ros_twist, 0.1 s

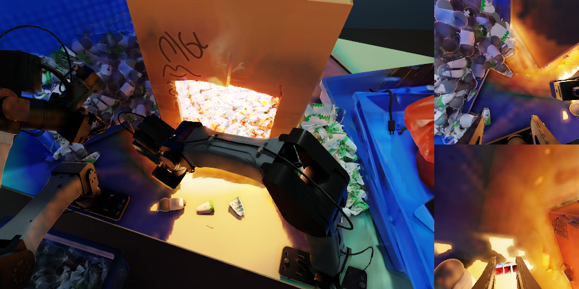R 118 118 421, 9 28 -96, 97 -22 3, 23. L 130 289 576, 54 -19 -82, -33 -94 0, 52. Camera -131 -88 1107, 47 15 -87, 30 -95 0

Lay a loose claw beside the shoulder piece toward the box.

right_twist: {linear: {x: 0.000, y: 0.000, z: 0.000}, angular: {x: 0.00, y: 0.00, z: 0.00}}
right_gripper: {position: 0.005}
left_twist: {linear: {x: 0.000, y: 0.000, z: 0.000}, angular: {x: 0.00, y: 0.00, z: 0.00}}
left_gripper: {position: 0.052}
